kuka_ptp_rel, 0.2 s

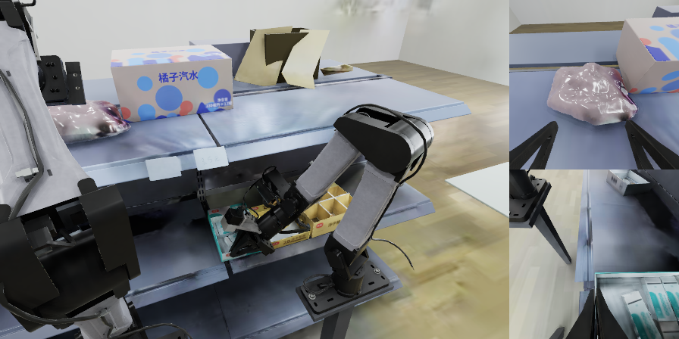R joints 22 79 17 4 -44 -55, 177 -24 31, 9 79 -61, 100 -5 9, 3. L joints 17 65 102 -69 16 11, 271 268 433, 85 0 -52, -2 -100 -2, 92. Camera -312 118 583, 79 -32 -52, -37 -93 0

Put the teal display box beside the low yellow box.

R: PTP_REL {A1 -0.31, A2 0.53, A3 0.24, A4 -0.03, A5 -0.52, A6 -0.23}
R: GRIP(1.4)
